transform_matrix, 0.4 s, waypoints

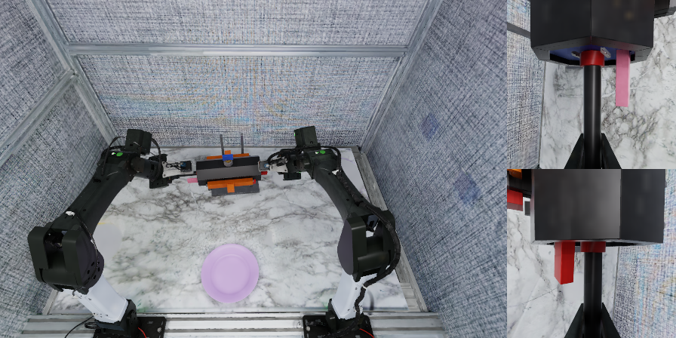R 460 -142 210, 52 47 -71, 78 8 62, 14. L 421 205 211, 47 -37 -80, -88 -11 -47, 14. Camera -126 -51 887, 65 -1 -76, -1 -100 1
right matrix: -0.350 0.780 0.518 0.460 0.878 0.081 0.472 -0.142 0.326 0.620 -0.714 0.210; gripper: 0.014
left matrix: -0.085 -0.876 0.474 0.421 -0.924 -0.109 -0.367 0.205 0.373 -0.469 -0.800 0.211; gripper: 0.014

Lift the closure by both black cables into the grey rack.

right matrix: -0.326 0.814 0.480 0.526 0.881 0.079 0.466 -0.146 0.341 0.575 -0.743 0.190; gripper: 0.000
left matrix: -0.097 -0.905 0.414 0.495 -0.918 -0.080 -0.389 0.198 0.385 -0.418 -0.823 0.189; gripper: 0.000
